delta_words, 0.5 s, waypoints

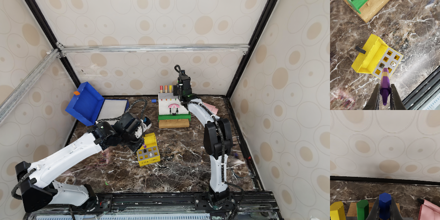R 96 641 728, -5 40 92, 100 0 5, 13. L -116 660 349, 34 87 35, 73 0 -69, 15. Camera 897, 0 77 64, 100 0 0

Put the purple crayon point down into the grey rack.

R left 1 down 10 near 7 tipaway 0 open 12 L left 1 up 40 away 43 tipaway 19 ccw 2 tipright 16 close 15
